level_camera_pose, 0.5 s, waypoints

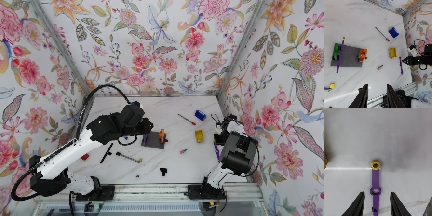R 375 849 390, 1 100 3, 100 -1 0, 40. L -64 566 353, 47 71 52, 86 -50 -9, 29. Camera 901, 0 77 64, 100 0 0
R594712348501600503600499500040 L484642338547571552586450491029

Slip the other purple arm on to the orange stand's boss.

R593713346501600501600499500040 L484642339547571552586450491030
